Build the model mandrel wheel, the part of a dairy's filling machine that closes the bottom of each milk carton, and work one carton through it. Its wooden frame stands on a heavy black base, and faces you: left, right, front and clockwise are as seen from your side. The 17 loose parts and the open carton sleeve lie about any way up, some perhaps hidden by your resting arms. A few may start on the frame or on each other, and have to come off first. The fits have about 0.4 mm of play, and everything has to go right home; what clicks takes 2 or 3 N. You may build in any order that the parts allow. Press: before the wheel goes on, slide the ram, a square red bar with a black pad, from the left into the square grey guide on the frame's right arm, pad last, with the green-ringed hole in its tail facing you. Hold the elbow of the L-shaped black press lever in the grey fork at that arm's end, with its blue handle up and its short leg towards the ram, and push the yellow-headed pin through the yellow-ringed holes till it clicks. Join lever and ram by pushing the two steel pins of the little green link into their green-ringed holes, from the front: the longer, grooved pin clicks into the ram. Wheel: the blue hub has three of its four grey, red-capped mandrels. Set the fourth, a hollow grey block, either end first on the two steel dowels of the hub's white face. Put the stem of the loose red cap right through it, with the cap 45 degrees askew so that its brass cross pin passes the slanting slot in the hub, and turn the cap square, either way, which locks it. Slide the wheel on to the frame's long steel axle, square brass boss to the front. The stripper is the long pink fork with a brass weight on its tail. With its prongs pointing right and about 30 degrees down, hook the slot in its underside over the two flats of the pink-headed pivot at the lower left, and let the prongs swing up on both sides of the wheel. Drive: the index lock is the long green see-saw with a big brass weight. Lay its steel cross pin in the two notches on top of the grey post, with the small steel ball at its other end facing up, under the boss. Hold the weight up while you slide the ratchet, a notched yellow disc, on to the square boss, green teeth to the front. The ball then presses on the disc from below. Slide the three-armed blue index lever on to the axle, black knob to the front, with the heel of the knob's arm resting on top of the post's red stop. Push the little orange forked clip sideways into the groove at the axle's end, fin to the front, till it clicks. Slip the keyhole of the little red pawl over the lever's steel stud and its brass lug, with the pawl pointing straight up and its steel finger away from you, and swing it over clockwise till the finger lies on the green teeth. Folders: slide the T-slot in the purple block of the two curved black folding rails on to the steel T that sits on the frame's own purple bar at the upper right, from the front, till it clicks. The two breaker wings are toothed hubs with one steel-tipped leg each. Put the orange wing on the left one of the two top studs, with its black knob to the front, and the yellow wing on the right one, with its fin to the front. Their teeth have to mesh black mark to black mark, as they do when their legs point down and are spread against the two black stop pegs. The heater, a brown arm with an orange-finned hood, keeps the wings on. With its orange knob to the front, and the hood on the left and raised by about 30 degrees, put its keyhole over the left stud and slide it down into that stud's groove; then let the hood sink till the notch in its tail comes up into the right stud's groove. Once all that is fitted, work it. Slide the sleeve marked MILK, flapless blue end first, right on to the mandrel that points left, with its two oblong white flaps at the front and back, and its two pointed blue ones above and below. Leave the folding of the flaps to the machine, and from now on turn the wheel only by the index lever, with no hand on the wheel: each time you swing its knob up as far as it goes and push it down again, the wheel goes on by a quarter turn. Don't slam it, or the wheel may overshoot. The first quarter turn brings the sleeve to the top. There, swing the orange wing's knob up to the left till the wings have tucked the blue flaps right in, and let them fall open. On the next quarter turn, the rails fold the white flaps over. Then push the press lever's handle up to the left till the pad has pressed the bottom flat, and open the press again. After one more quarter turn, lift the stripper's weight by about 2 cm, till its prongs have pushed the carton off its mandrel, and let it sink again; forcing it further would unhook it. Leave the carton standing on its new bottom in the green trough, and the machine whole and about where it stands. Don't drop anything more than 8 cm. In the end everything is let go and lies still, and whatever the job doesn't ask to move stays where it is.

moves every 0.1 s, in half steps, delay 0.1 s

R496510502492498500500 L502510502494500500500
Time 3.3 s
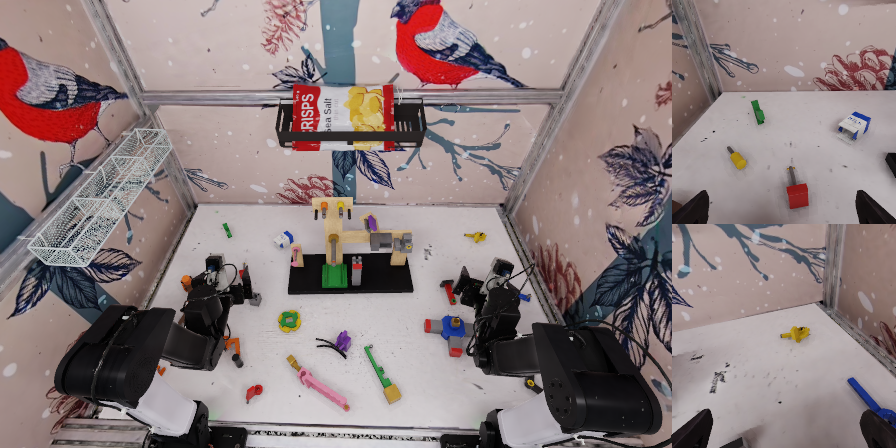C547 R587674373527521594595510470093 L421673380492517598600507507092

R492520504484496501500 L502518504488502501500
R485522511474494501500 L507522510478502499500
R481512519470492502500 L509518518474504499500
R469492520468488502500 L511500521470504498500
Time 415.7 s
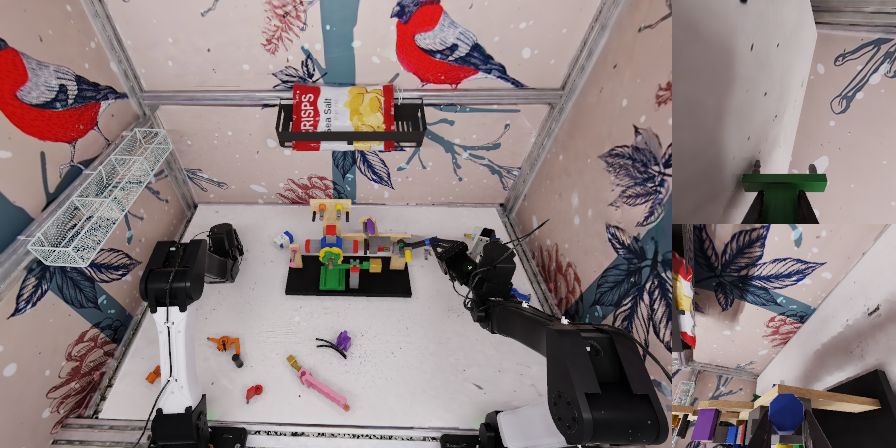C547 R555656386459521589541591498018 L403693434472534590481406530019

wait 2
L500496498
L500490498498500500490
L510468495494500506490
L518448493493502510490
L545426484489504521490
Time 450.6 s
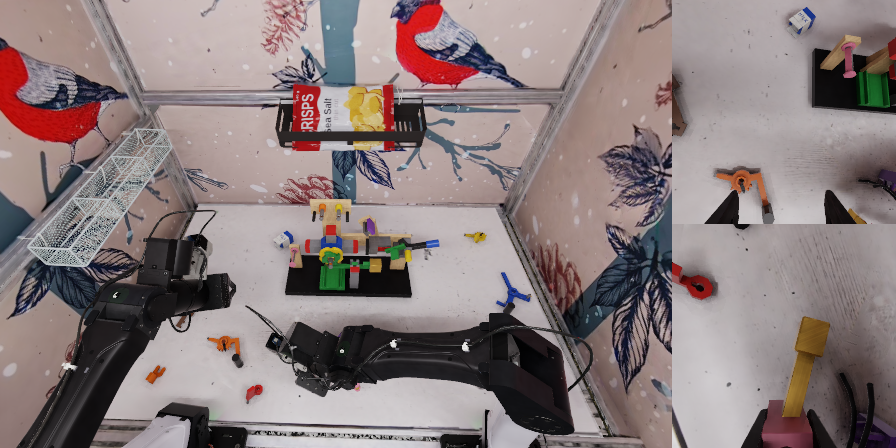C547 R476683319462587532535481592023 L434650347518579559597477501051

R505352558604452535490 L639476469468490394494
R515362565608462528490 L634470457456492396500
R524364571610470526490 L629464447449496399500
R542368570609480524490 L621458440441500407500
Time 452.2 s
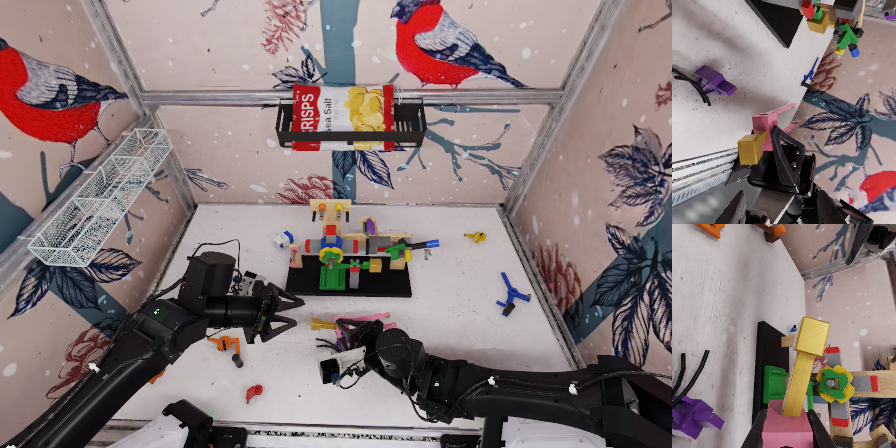C547 R493664333435532569503411545023 L475646332582552524540418541044

R497438510511504521490 L506496500
R496438508511504521490 L506496500
R496438508511504521490 L506496500
R496438508511504521490 L506496502
R496438508511504521490 L506496500
R496438508511504521490 L506498500
R496444508509502520490 L506498500
R496456506507502516490 L506498500
R496472504505502510490 L506498500
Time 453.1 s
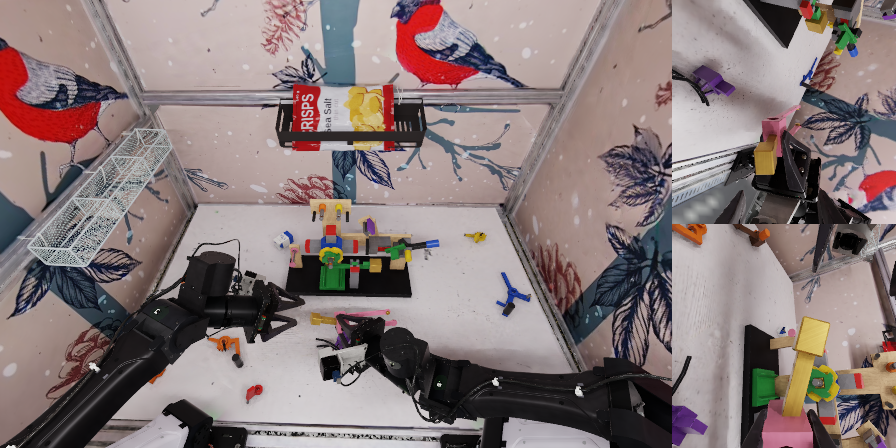C547 R493660333434526571509409541023 L475645332582552524540418541044

R496482504502502506490 L504498500
R496484504 L504498500
R496486502 L506498500
R496486502 L506498500
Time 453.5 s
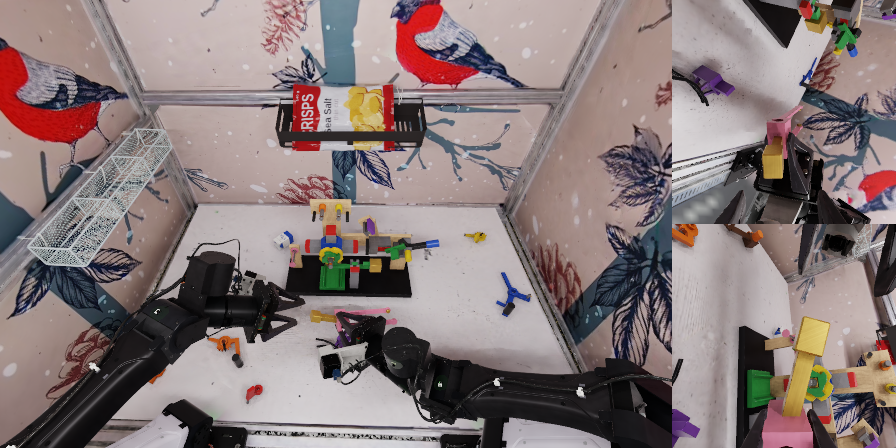C547 R493659334435524572510409540023 L475645332582552524540418541044

R496486502 L504498500
R496486502 L504498500
R496486502 L504498500
R496486502 L506498498
R496486500 L506498498
R496486500 L504498500
R496486502 L504500500
R496486502 L504500500
R496486502 L504498500
R496486500
R496486500
R496486502
R496486502
R496488502
R494486500
R494486500
R496488502
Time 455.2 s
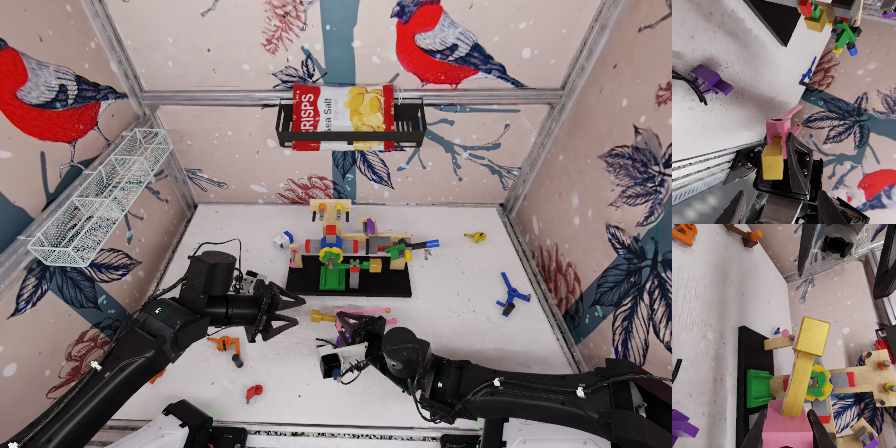C547 R493658334435524572511409540023 L476645332583551524539418541044

R496488502
R496488502
R496488500
R496488500
R496488500
R496488502
R496488502
R496488500
R496488500
R496488500
R496488500
R496488502
R496488502
R496488500
R496488500
R496488500
R496488502
R496488502
R496488502
R496488500
R496488500
R496488500
R496488500
R496488500
R496488502
R496490502
R498496500
hold
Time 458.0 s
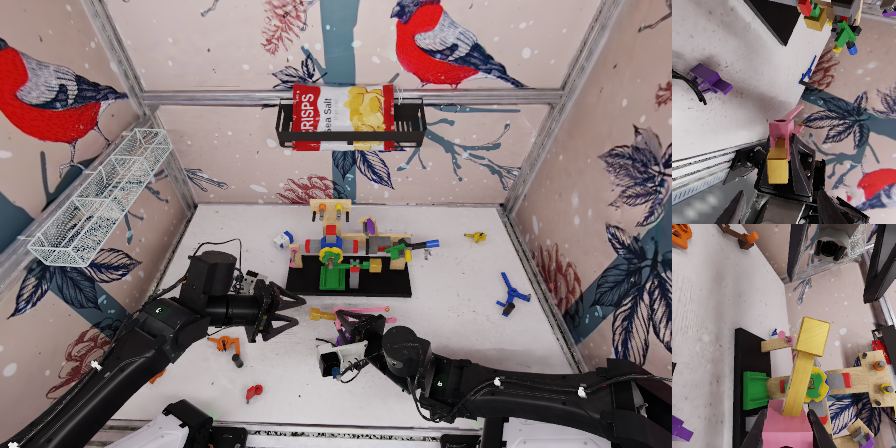C547 R493657334434523572512409540023 L476645332583551523539418541044

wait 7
L506502506500494500500
L513502513502490498500
L525510517502488498500
L529520518500486498500
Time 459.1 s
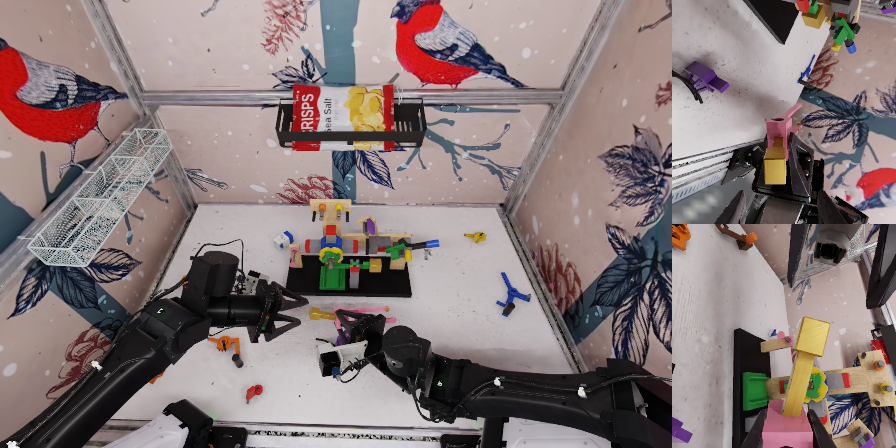C547 R493657334434523572512409540023 L477644332583550524538417541044

L527528517498486500500
L515524517498488500500
L509520518500490500500
L509518514500492500500
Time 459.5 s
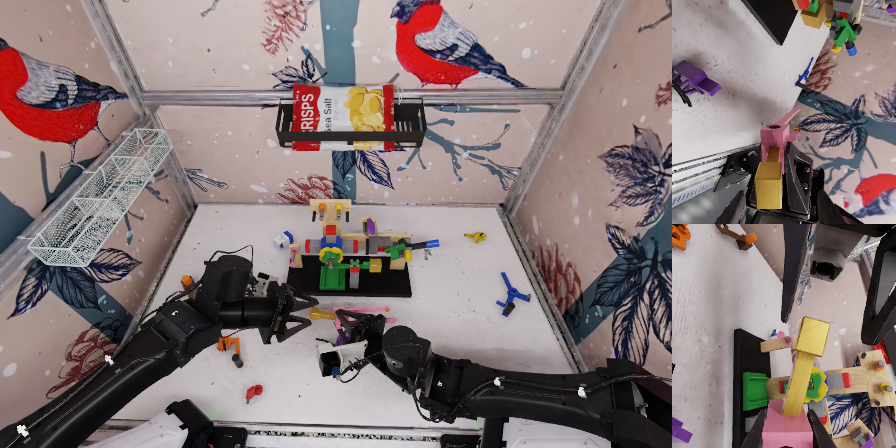C547 R493657334434523572512409540023 L482647333583550526537417542044

L511524509
L512528507
L508526508
L506524508498496502500
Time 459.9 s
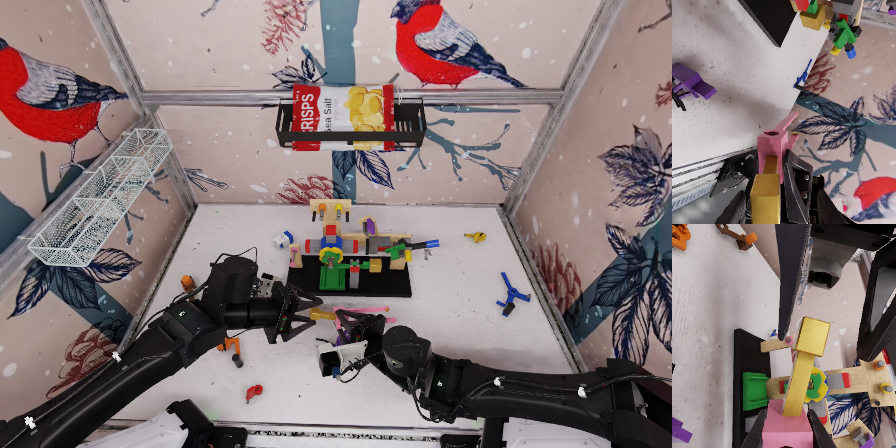C547 R493657334434523572512409540023 L484648333583549527536417542044

L504522506
L502522506
L500520502
L496518504
